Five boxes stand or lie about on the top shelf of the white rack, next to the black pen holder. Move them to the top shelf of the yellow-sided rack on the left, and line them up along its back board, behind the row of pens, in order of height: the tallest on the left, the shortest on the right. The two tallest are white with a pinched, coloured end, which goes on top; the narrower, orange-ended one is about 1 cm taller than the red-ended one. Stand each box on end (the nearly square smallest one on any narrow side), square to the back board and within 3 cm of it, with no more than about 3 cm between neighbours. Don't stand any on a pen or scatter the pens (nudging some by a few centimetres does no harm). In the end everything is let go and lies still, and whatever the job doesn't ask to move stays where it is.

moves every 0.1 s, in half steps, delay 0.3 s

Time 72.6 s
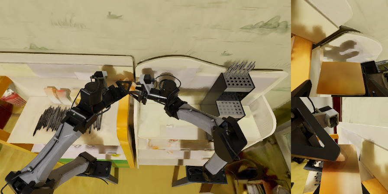C558 R481649353403495522522501598039 L479645352556529577560421487081

L505476510510498495460
L505476510510500495460
L505476510510500495460
L505476510510500495490
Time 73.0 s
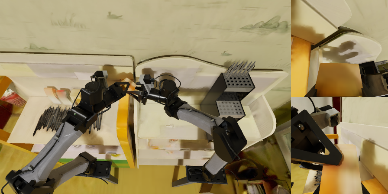C558 R481649353403495522522501598039 L479645352556529577560421486052

R502498500500498500536 L505476510510500495490
R502498500500498500536 L505476510510500495490
R502498500500498500530 L505476510510500495490
R502504498 L505476508510500495490
R502508498 L502478504510500495490
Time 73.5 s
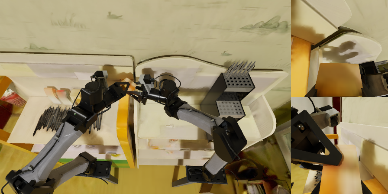C558 R481649353403495522522501597058 L479645353556529578560421486052

R502508500 L502484502506500497490
R502508500 L500492502
R527508487498496498500 L474512499507498511490
R552508475500492498500 L449532495515496525490
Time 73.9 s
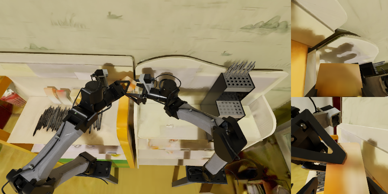C558 R481648353403495522522500598073 L480643354557526578558420484051

R575512466500492498512 L421538498524494534490
R595506466500496498512 L403542500528494539490
R592496471502498500513 L393546513531490545490
R580496474502500500508 L390552521533488549490
